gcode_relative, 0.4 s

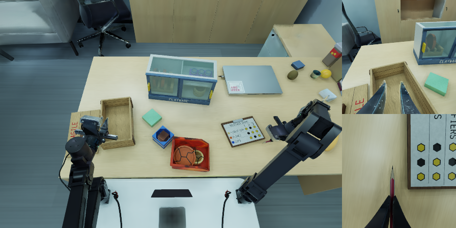R 248 -488 42, -10 33 -94, 97 23 -2, 5. L 268 294 191, 97 -16 -17, -16 -99 0, 19. Camera -113 30 866, 52 -2 -85, 0 -100 2

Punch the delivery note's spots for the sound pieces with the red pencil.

T1 G91 G1 X-0.5 Y-0.1 Z-25.3 A1.9 B0.1 C0.2 S0.0
T2 G91 G1 X0.0 Y0.0 Z0.0 A0.0 B0.0 C0.0 S19.4
